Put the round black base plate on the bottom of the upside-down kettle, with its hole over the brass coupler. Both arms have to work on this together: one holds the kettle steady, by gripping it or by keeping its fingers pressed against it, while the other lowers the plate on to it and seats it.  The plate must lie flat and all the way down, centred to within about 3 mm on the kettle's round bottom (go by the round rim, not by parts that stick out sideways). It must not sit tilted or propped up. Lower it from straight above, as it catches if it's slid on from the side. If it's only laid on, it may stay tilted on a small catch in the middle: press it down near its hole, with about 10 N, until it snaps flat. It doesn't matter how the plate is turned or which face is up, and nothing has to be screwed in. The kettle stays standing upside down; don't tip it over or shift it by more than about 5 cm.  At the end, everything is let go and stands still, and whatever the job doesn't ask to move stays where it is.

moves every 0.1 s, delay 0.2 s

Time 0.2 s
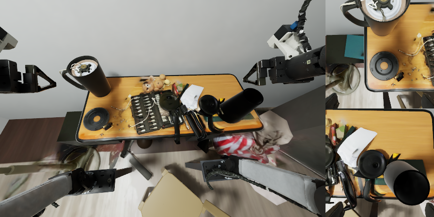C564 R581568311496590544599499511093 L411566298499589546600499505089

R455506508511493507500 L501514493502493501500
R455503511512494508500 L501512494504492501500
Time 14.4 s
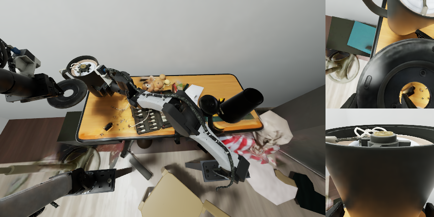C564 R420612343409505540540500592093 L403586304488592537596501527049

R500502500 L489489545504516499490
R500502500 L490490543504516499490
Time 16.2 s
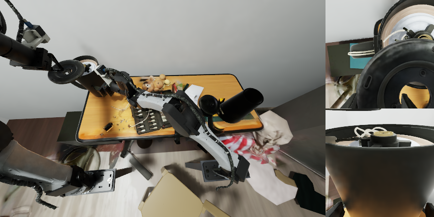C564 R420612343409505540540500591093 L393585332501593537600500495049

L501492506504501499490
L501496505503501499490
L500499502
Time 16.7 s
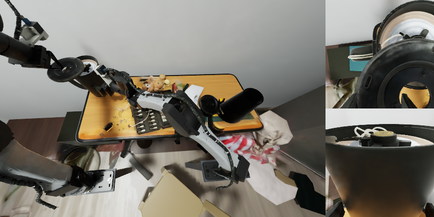C564 R420612343409505540540500591093 L394583333503592540600500494049

L499499502
hold
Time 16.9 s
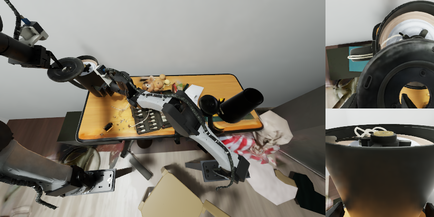C564 R420612343409505540540500591093 L394583333503592540600499494049

hold
hold
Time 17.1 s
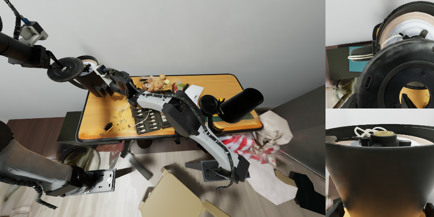C564 R420612343409505540540500591093 L394583333503591540600499494049

hold
hold
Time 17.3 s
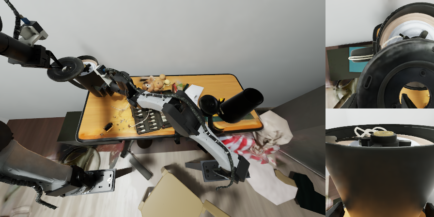C564 R420612343409505540540500591093 L394583334503591541600499494049

hold
R500501500500500500495 L505501512
R500501500500500500495 L509502521
R500501500500500500495 L511502526
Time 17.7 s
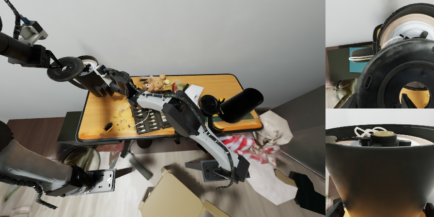C564 R420612343409505540540500591093 L394583334503591541600500494049

R500501500500500500509 L512504517
L510506511497498500490
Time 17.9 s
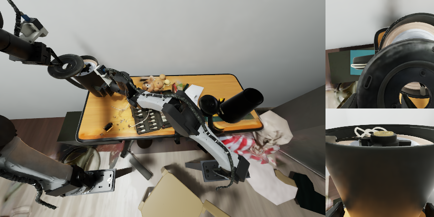C564 R420612343409505540540500591093 L394583338503590543600500494049

L507507506497497500490
L506508506497497500490
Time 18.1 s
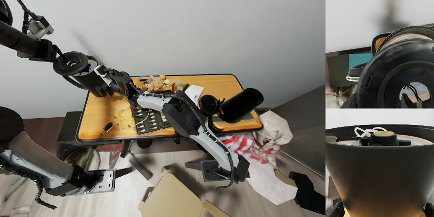C564 R420612343409505540540500591093 L396584343504590543600500493049

L506509506497498500490
L505507506
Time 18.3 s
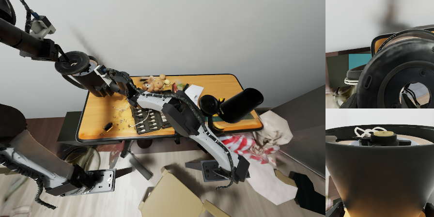C564 R420612343409505540540500591093 L397584344503590542600499493049

L505506506
L505505506
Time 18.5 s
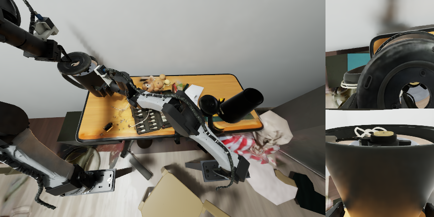C564 R420612343409505540540500591093 L397586345504591542600499493049

L505505507
L504504506
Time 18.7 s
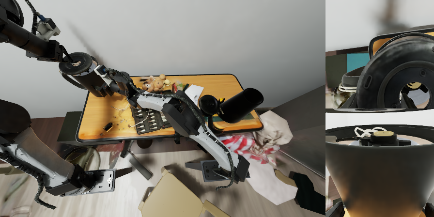C564 R420612343409505540540500591093 L397586346504591541600499493049

L502502504
L501501503
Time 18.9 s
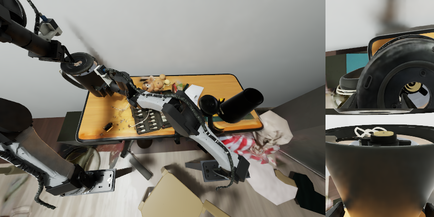C564 R420612343409505540540500591093 L398587347504591541600499493049

L501499502
hold
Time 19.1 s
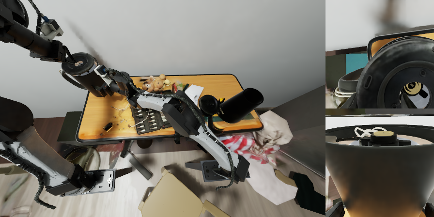C564 R420612343409505540540500591093 L398588347504591541600499493049

hold
hold
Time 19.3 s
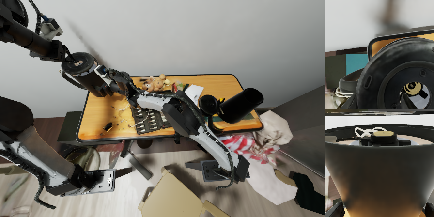C564 R420612343409505540540500591093 L398587347504591541600499494049

hold
hold
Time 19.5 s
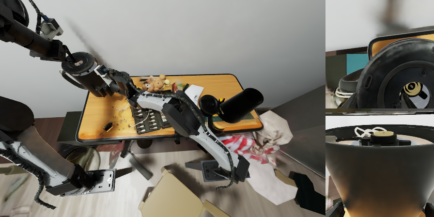C564 R420612343409505540540500591093 L399587347503591541600499494049

hold
hold
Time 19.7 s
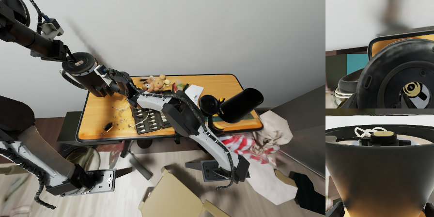C564 R420612343409505540540500591093 L399587348503591541600500495049

hold
L503501501
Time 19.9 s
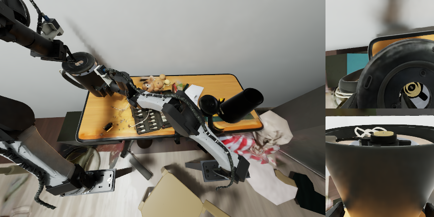C564 R420612343409505540540500591093 L399587348502591541600500495049

R499501500 L505502502
L504503502
L502505501
L500508501
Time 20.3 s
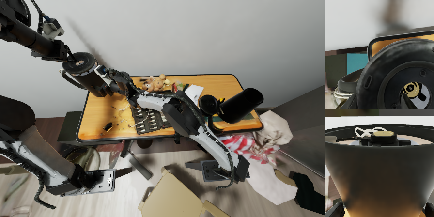C564 R420612343409505540540500591093 L399588348502591541600500495049

L499511500
L500512499
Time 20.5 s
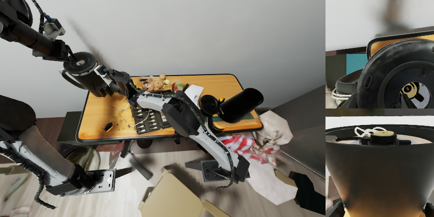C564 R419612343409504540540500591093 L400588348503591541600500494049

R499500500 L500510499
L500508498500500500514
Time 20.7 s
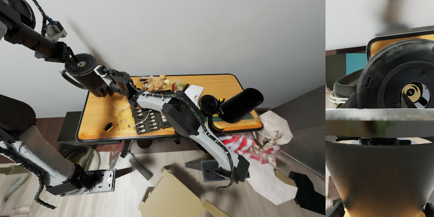C564 R420612343409505541541500591093 L400590349502591540600500495049

R499492500 L500508498500500500514
R499485500502500503500 L501496499500500500513
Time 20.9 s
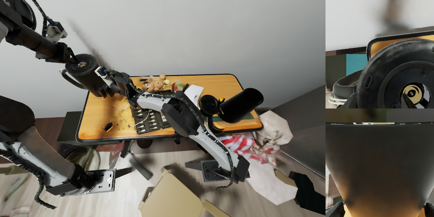C564 R420615343409507540541501591093 L400591348502591541600500495049

R499485500502500503500 L501486498
R499487500502500503500 L501475498
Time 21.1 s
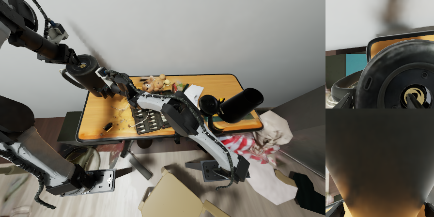C564 R420616343409508540541501591093 L400592349502591540600500495061

R499488500502500502500 L501473496
R499489500 L512485489496500499500
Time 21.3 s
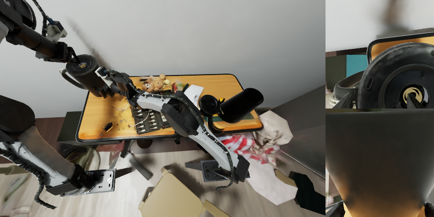C564 R419615343409508540541501591093 L399587350501590544600501495061

R499491500 L523497484494500498500
R499491500 L531513481492500498500
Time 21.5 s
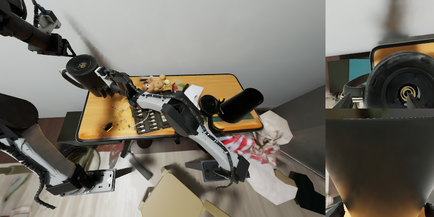C564 R419615343409507540541501591093 L399582351501589546600502495061

R499491500 L532513482495500499500
R500492500 L519505486
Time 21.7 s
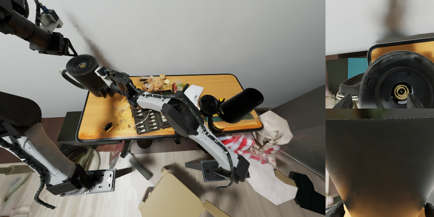C564 R419615343409507540541501591093 L403584350502591542600500494061

R500493500 L506496494505498501500
R499493500 L499496498506498501500
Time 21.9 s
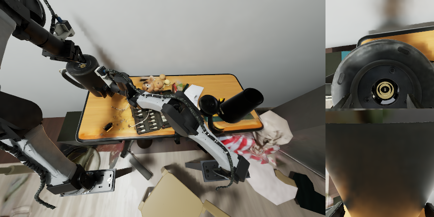C564 R419615343409507540540501591093 L409589347504593536600499493061

R499493500 L498501499504499501500
R499493500 L498506497
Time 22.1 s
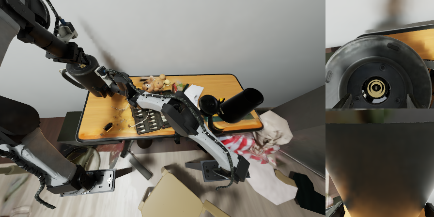C564 R419615343409507540540501591093 L411589347504593538600499493062

R499493500 L498511496500499500500
R499494501 L498518493
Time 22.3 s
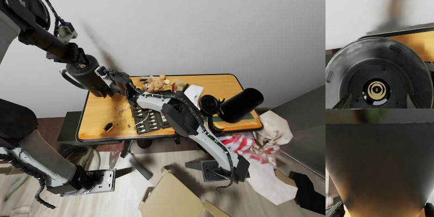C564 R419615343409507540541501591093 L410590347503592540600499494062

R499494501 L498524492496499500500
R499495500 L499526491494499500500
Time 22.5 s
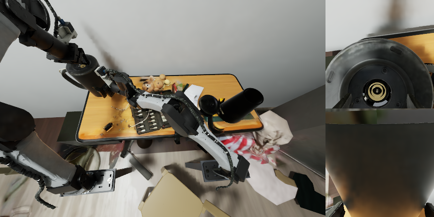C564 R419614343409507541541500591093 L410590348503590543600500494062

R499496499 L499530489492500500500
R499498499 L499533487490500499500
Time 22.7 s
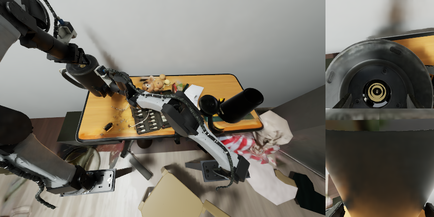C564 R419614343409507541541500591093 L410590348502590545600500494062

L500536485489500499500
L500539484488500499500
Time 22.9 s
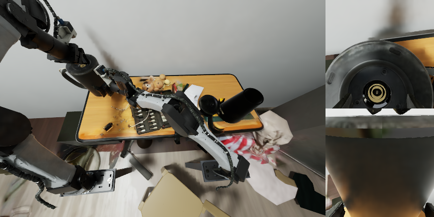C564 R419613344409506541541500591093 L410590348502589546600501494062

L500539484488500499500
L500542483486500499500
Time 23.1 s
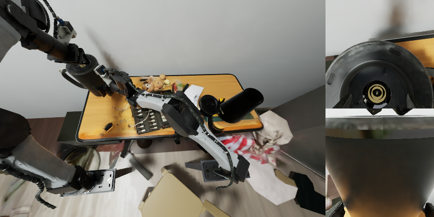C564 R419613344409506541541500591093 L410590348502588547600501494062

L500545483485500499500
L500546482485500499500
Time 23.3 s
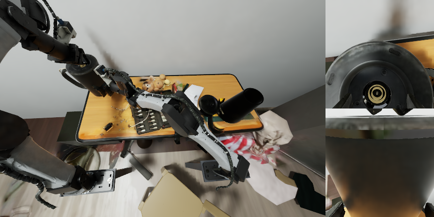C564 R419613344409506541541500591093 L410590349502588548600501494062

L500546481484500499500
L500546481484500499500
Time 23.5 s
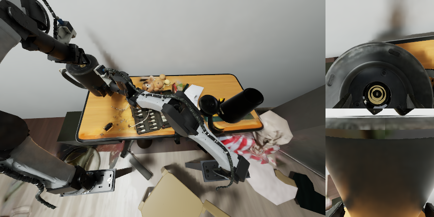C564 R419613344409506541541500591093 L410590349502587549600501494062

L500546481483500499500
L500546481483500499500
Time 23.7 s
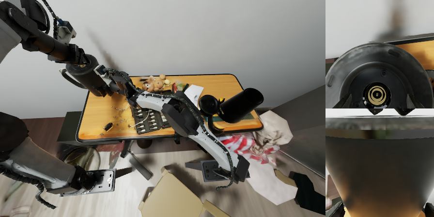C564 R419613344409506541541500591093 L410590349502587549600501494062

L500546480483500499500
L500546480483500499500
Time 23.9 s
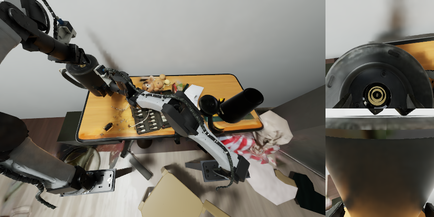C564 R419613344409506541541500591093 L410590349502587550600501494062

L500546480483500499500
L500546480483500499500
L500531482484500499500
L500516484486500499500
L500512485486500499500
R501500499500500501514 L500498487489500499500
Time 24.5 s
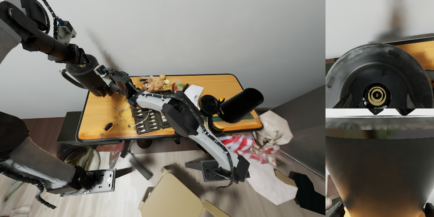C564 R419613344409506541541500591093 L410590349502587549600501494062

R502500499 L500484489493500499500
R502501499 L500481490495500499500
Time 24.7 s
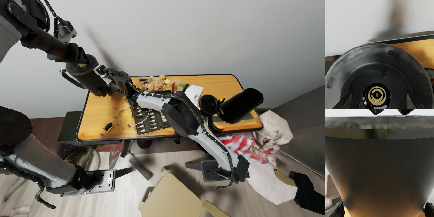C564 R419613344409506541541500591093 L410590349502589545600500494062

R510503495 L497475482496500500532
R517504492 L494476472495500499532
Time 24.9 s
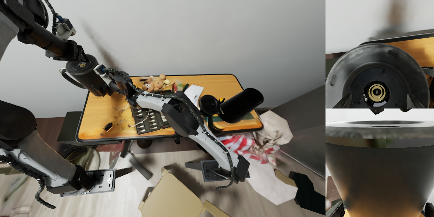C564 R419611344409504541541500591093 L410586349502590544600500494062

R517505492497500497500 L493484473494500499516
R521500492497500497500 L491487470494500500500
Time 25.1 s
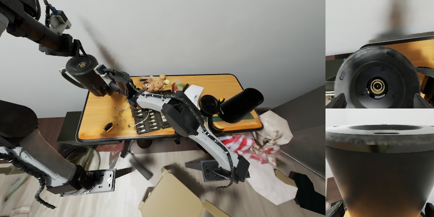C564 R420611343409502541541499591093 L410581348502589546600500494085

R524500493497501497500 L490488468495501500500
R527505493497501496500 L490487467496501500500
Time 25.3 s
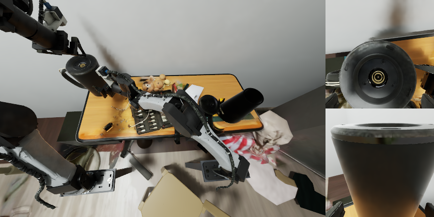C564 R422610341409501541541499591093 L410578346502590544600500495093

R524507495497501496500 L492483469
R520510496496501496500 L494481471
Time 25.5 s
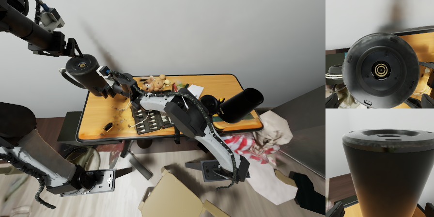C564 R425608339408501540540499592093 L408578343502591541600500496093

R519513499496501495500 L497485473
R518514501496501495500 L497489476
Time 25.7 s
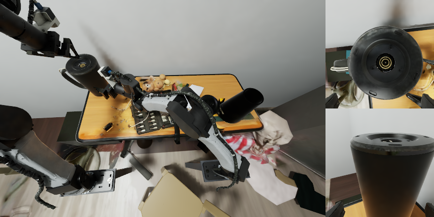C564 R427606337408500540540499592093 L406576340501591541600501496093

R517514502495502494500 L497492478
R516514502495502494500 L498492480
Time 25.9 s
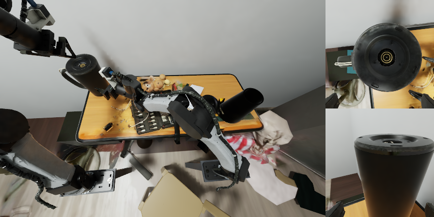C564 R429606335408499539539499592093 L405573337501591541600501496093

R516514502495502494500 L498492480
R516515502495502494500 L498491480
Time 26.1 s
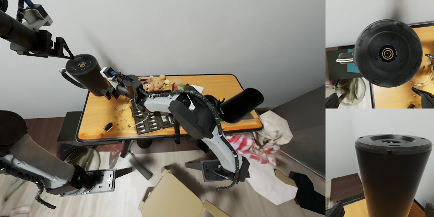C564 R430605335408499539539499592093 L405573336501591541600501496093

R515517503495502494500 L499491482
R513518504495502494500 L500492484
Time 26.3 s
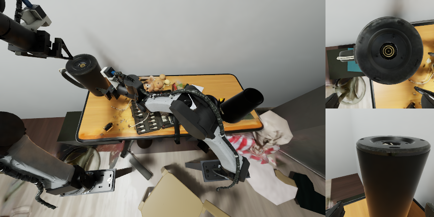C564 R431604335408499539539498592093 L404573335501591541600501496093

R511518504495502494500 L501494486
R510519504495502494500 L501495487
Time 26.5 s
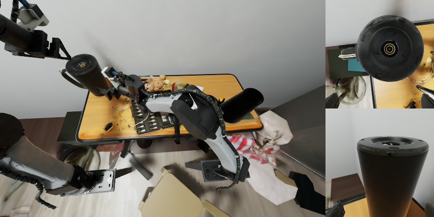C564 R432604334408499539539498592093 L404572334501591541600501496093

R510519504495502494500 L501495488
R510519504495502494500 L501495488
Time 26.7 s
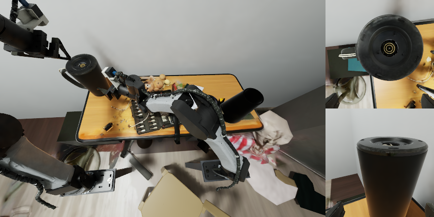C564 R432604334408498539539498592093 L404572334501591541600501496093

R508517504495502494500 L501495490
R505513504496501495500 L501497493
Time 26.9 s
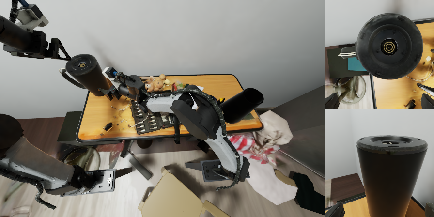C564 R433606334408500540540499592093 L404572332502591540600500495093

R502509502497501497500 L501499497
R500505500
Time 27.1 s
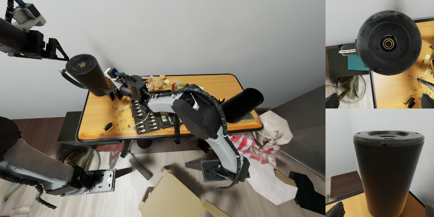C564 R434607335408502540540499592093 L404571331502591541600500495093

R500503499 L500502501
L500502502
